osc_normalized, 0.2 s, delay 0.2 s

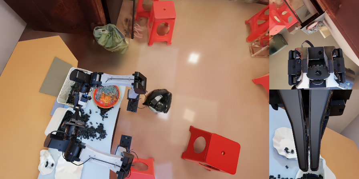R 297 -8 336, 17 97 -19, 85 -5 53, 22. L 276 12 364, 21 -92 -35, 81 -4 58, 5. Camera -53 49 1115, 5 -29 -96, -98 -19 0

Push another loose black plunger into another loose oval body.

[0.000, 0.000, 0.000, 0.000, 0.000, 0.000, 1.00, -0.016, 0.018, 0.033, 0.000, 0.000, 0.000, 0.90]
